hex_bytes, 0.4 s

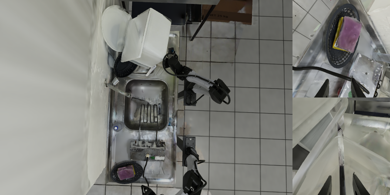R 144 1248 395, -37 59 72, 93 17 33, 30. L -16 1206 -518, -56 74 36, -41 -63 66, 32. Camera 1480, 0 100 8, 100 0 0

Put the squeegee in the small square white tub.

81D802750800800800AB0800800800800800800A71
